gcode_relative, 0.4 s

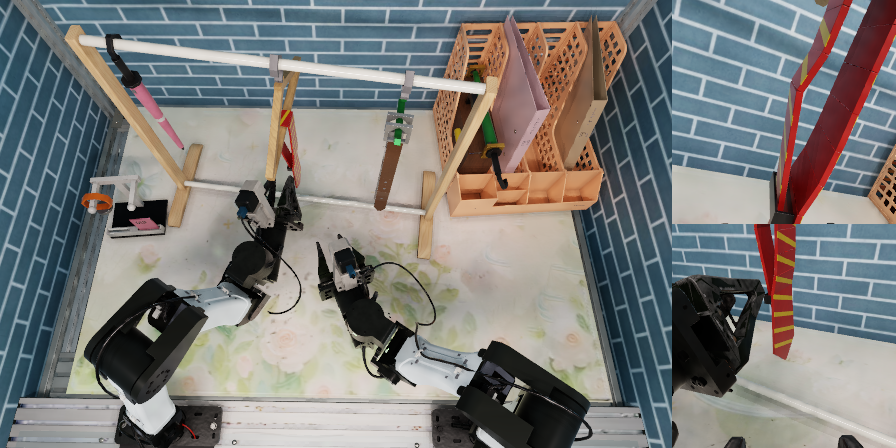R 318 -4 183, 92 38 -5, 38 -93 0, 39. L 440 94 201, 98 -14 15, -19 -93 33, 38. Camera 53 -17 922, 38 0 -92, 1 -100 0

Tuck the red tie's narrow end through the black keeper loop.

T1 G91 G1 X0.0 Y0.0 Z0.0 A0.0 B0.0 C0.0 S40.3
T2 G91 G1 X-40.1 Y5.0 Z-16.3 A6.8 B3.3 C-2.1 S39.6
